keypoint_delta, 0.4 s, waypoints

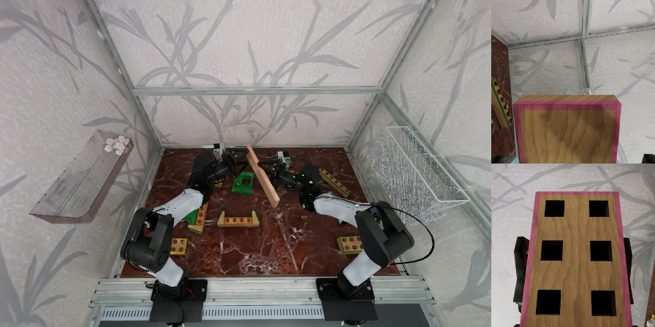R 51 606 478, -93 -9 36, -5 99 12, 63. L -5 593 527, 84 -3 55, 5 -99 -12, 83. Camera 886, -1 77 64, 100 1 0

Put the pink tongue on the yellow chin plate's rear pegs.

R501501500497544505502462494 L516502509500499502498508501
